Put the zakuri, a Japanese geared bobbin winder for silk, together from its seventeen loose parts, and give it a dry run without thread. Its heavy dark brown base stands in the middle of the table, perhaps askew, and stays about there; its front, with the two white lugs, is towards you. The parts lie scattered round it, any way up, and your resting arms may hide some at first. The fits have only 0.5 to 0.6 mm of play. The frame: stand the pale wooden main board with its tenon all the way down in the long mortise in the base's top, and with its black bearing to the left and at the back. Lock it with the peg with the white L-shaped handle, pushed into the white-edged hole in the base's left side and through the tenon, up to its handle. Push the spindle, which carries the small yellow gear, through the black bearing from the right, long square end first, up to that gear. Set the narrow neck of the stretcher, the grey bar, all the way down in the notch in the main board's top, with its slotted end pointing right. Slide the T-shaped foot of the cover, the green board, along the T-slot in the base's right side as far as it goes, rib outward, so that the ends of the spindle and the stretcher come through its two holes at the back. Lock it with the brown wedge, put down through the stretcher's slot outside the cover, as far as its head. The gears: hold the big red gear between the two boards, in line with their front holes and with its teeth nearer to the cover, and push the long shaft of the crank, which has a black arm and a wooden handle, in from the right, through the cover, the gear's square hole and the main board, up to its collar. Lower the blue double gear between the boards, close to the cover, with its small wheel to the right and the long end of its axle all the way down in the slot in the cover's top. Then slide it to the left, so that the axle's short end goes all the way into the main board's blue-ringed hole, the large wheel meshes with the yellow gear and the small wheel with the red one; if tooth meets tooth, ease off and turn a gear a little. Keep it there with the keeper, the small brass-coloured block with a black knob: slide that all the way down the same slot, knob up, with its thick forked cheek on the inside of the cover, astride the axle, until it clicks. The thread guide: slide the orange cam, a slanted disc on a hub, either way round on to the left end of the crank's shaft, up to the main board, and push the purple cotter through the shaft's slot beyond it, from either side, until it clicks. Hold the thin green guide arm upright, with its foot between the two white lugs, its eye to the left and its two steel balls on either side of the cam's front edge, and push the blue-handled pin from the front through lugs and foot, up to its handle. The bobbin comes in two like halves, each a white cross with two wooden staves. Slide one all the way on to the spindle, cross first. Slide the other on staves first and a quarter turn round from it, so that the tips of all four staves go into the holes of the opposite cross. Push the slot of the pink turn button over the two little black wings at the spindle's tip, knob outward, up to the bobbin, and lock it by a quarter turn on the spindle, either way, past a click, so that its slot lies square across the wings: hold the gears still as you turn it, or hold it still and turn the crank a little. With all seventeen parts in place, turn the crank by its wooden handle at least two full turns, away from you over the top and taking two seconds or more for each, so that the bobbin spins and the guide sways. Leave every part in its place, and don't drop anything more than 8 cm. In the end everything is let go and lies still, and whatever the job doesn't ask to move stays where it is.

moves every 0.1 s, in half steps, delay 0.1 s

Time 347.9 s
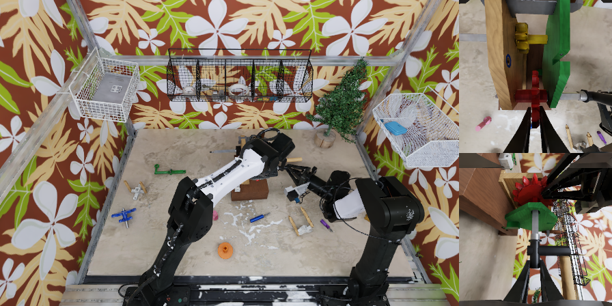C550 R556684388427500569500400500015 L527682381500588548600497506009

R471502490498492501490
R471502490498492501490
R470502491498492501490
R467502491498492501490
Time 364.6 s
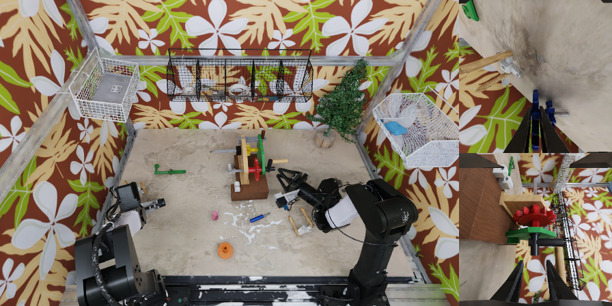C550 R547684382430498572501400498035 L407709355458579544525557422009

L499500498500500500492
hold
hold
hold
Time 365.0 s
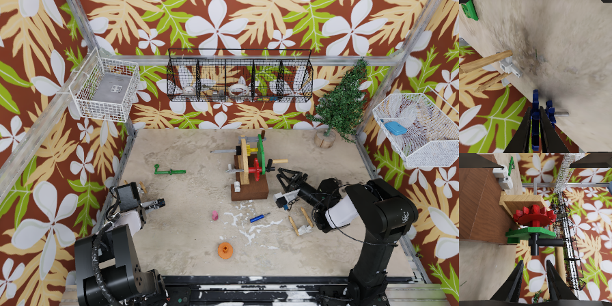C550 R547684382430498572501400498035 L406709355457579544525557422009

hold
L502482496497500500492
L504466492493500498492
L504434502495500497492
L503404516500500497492
L505374545512502496492
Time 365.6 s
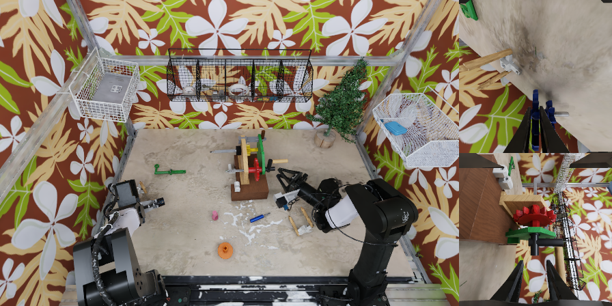C550 R547684382430498572501400498035 L406705354458581541526554420009

L515360563518502491492
L528362580522502485492
L540366591526504481492
L553386601527504476492
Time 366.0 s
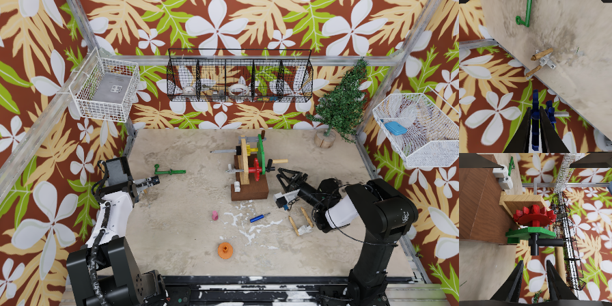C550 R547684382430498572501400498035 L406682366460577550526562426009

L558400604527504473492
L569406611529504469492
L576404616534502465492
L588406616534502462492
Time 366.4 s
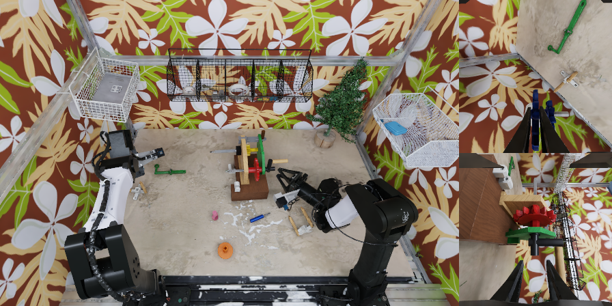C550 R547684382430498572501400498035 L414667384470573562530569434009

L596410616534500460492
L609416610533500455492
L615418605534498452492
L628422592531494446492
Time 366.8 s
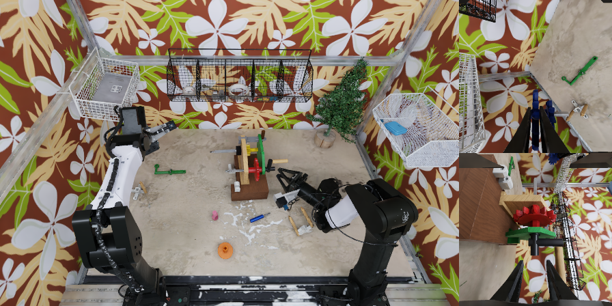C550 R547684382430498572501400498035 L428655403483567573541572444009

L636422583530492442492
L646426567528488439492
L652428555525484436492
L655432537522480431492
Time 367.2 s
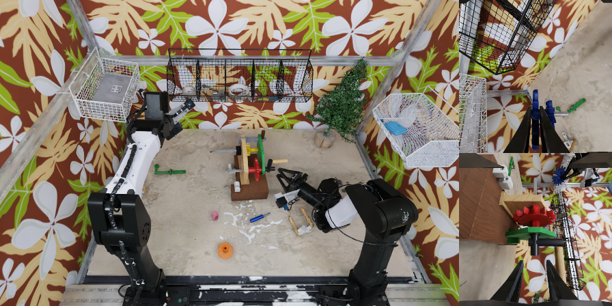C550 R547684382430498572501400498035 L451647416498560580558565452009

L654434525520474430492
L649442506516468428492
L647446495515464426492
L643454480514458425492
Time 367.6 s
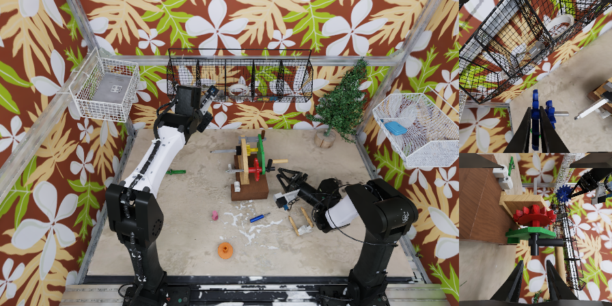C550 R547684382430498572501400498035 L478641418511554583579546460009

L638460471514454425492
L630474460516448428492
L623484455519444431492
L605510449525440442492
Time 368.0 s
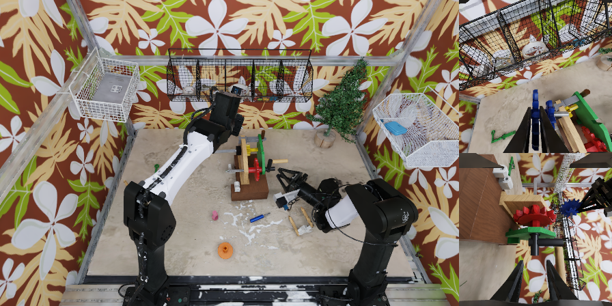C550 R547684382430498572501400498035 L504641411513550586594520474009

L590542443525440452492
L557572456521450465492
L531580472520462477492
L507560489517472483492
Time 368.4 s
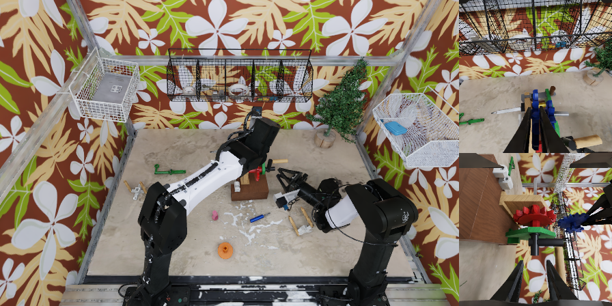C550 R547684382430498572501400498035 L522652399505544589600505492009

L493538503517478486492
L498508504517484486492
L503496500516488487492
L504488502512490490492
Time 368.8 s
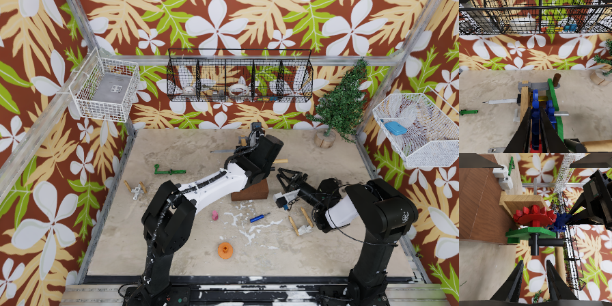C550 R547684382430498572501400498035 L521662398500543591600503499009

L503486500511490491492
L503488500511492494492
L503490500509492495492
L504492499507494497492
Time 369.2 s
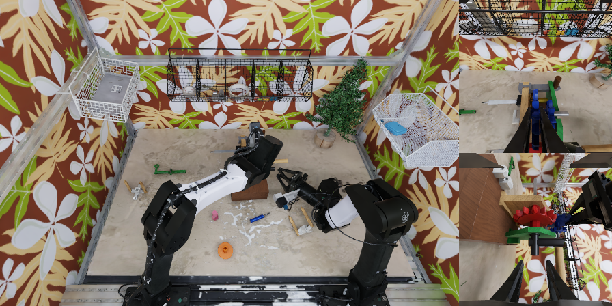C550 R547684382430498572501400498035 L521661399499541591600501501009

L503492497507494497492
L503492497506496498492
L500494500503496497492
hold
